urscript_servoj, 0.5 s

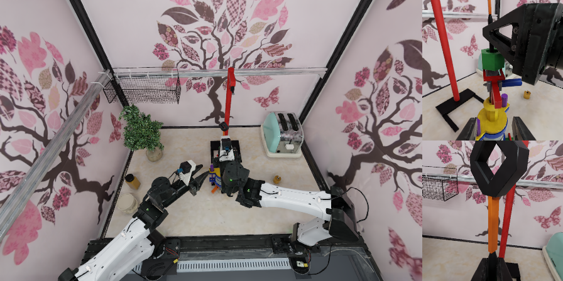R joints 67 88 66 26 64 -7, 297 4 369, 100 3 4, 3 -100 6, 7. L joints -36 39 28 9 14 0, 222 91 297, 64 -77 -3, -77 -64 -1, 34. Camera -127 63 894, 65 -1 -76, -3 -100 -1
servoj([1.1734, 1.5370, 1.1561, 0.4519, 1.1213, -0.1270]) # right
rq_move(234) # right
servoj([-0.6367, 0.6868, 0.4949, 0.1638, 0.2469, 0.0022]) # left
rq_move(155) # left

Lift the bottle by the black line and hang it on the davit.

servoj([1.1696, 1.5288, 1.2628, 0.3629, 1.1209, -0.1221]) # right
rq_move(255) # right
rq_move(153) # left
